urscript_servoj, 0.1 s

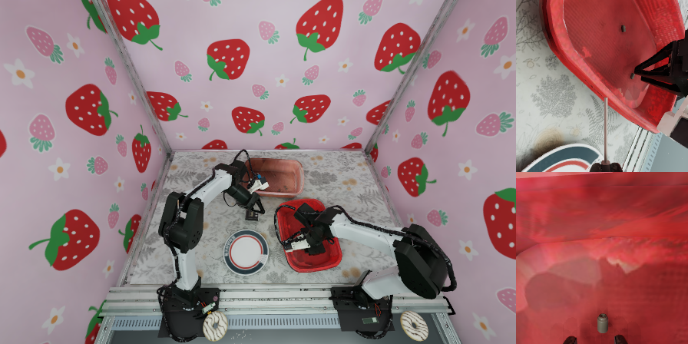R joints 42 83 47 -49 -7 -58, 166 -128 39, -3 14 -99, 98 19 0, 22. L joints -23 110 86 -65 49 17, 283 47 134, -29 -71 -64, -51 -45 73, 4. Camera -124 63 878, 63 0 -77, -1 -100 0
servoj([0.7385, 1.4504, 0.8178, -0.8609, -0.1155, -1.0168]) # right
rq_move(195) # right
servoj([-0.4028, 1.9203, 1.5002, -1.1372, 0.8604, 0.2939]) # left
rq_move(243) # left

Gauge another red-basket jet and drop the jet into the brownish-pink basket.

servoj([0.7392, 1.4709, 0.8193, -0.8349, -0.1130, -1.0173]) # right
rq_move(255) # left
